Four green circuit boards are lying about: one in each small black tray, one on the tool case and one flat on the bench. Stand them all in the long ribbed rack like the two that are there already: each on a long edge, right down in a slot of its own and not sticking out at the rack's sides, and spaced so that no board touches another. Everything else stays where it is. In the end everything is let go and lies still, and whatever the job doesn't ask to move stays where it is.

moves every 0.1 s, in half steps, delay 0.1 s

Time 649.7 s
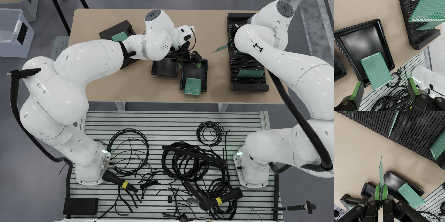C569 R578741425475593526533533411003e613653293 L533753400547588491582453469082e424656325

R567502497475526493497 L500530463502490524500
R568500498476526495497 L502530467502490524500
R568500498478526494497 L504532466502488524500
R568506498477526492497 L502534467502488524500
R567512497475526493497 L504532466502490524500
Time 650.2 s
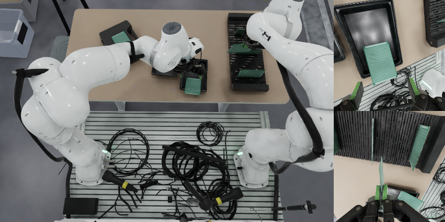C569 R597743424485598511510512401003e611652300 L533761390528596496593472477082e427656325

R556528501481522495497 L505532468500490525500
R548540500486516496497 L504534470502490524500
R531550498495506498497 L502534478502494515500
R522546499 L501528486501498506500
R515538498 L499522494501498502500
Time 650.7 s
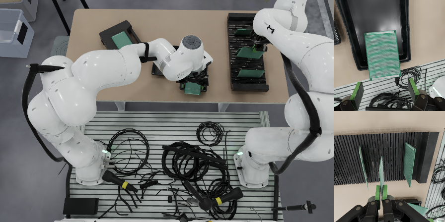C569 R609752424490600499496499400003e612652309 L534769382511599498598489484082e432658327

R511530499 L500520496
R508524502 L502518496
R507520501 L500516500
R504514500 L498512501
R504512500 L498510501
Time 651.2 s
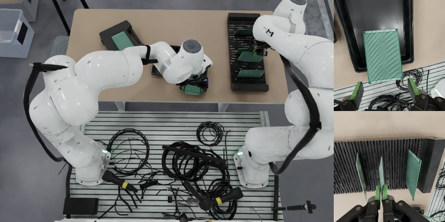C569 R612760424490600500496499400003e613652311 L534773381510599498598489484082e433659327

R503506501 L500506500
R503508501 L501508502
R502508499 L500510500
R504512500 L500512500
R503508501 L498510501
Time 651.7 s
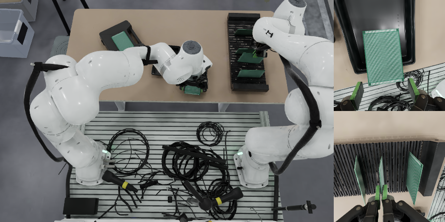C569 R613763424490600500496499400003e613652312 L534775381510599498598489484082e434659328

L499506503
L499502503
L499502503
hold
hold
hold
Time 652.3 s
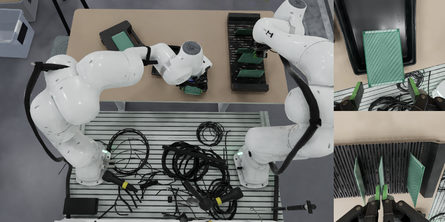C569 R613763424490599500496499400003e613652313 L534775381510599498598489484082e434659328

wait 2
R499506498 L500504496
R497512499 L501508493501498502500
R498516501 L502514495
R499514503 L503516501
R500510504 L501516502
R501508502 L501514502
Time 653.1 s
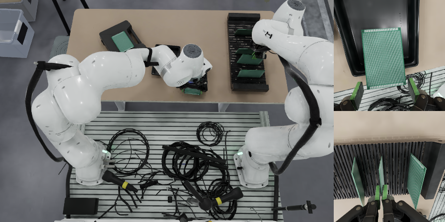C569 R613765424490599500496500400003e613652313 L534778380510600499598490485082e435660329

R500510504 L503508498
R501510506 L506506499499500503500
R502512508 L506506499501500506500
R503512510 L503508501501500511500
R501512506498502497497 L501508502502500515500
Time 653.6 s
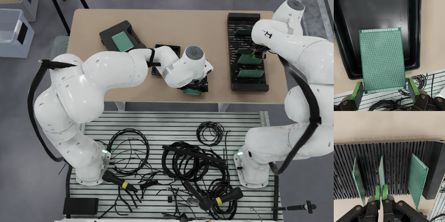C569 R613766424490599500496500400003e613652314 L535781380507600499599493485082e437661330

R498512501498500492497 L498508501502500515500
R495510498500500488497 L501504502500500509488
R492508498499500487497 L498500501501500502488
R496510498500500488497 L497498502500500500491
R499510498500500491497 L497498499500500500491
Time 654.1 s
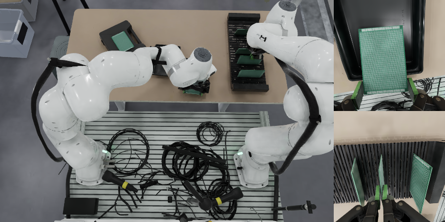C569 R612768425497600500496500400003e613653315 L535782380499600500599501485080e440663332

R499510498 L499498498500500500491
R499508498
R497506499
R497506499
R497506499
R500506500
R500506500
R500506500
R500504500499502498514 L500484500
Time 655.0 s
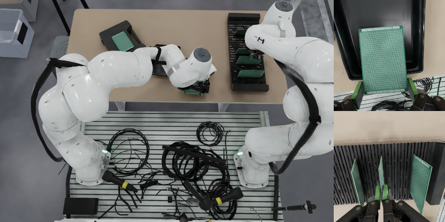C569 R612768425499600500496500400003e612653315 L535782380499600500599501485080e440662331

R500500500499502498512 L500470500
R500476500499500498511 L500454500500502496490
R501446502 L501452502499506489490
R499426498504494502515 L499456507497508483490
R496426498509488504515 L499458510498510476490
